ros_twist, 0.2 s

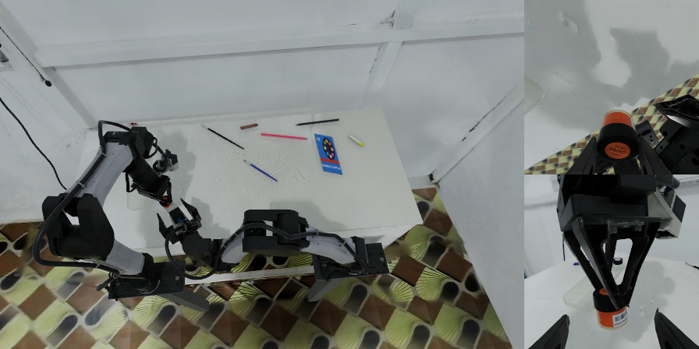R 187 227 109, 86 52 1, 52 -85 -6, 75. L 217 247 124, -20 -20 -96, -44 -86 27, 34. Camera -180 -37 959, 48 -2 -88, -8 -100 -2

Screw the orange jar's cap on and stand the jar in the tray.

right_twist: {linear: {x: -0.081, y: -0.048, z: -0.002}, angular: {x: -0.02, y: -0.01, z: 0.00}}
right_gripper: {position: 0.076}
left_twist: {linear: {x: 0.099, y: 0.187, z: -0.029}, angular: {x: 0.36, y: -0.20, z: 0.60}}
left_gripper: {position: 0.024}
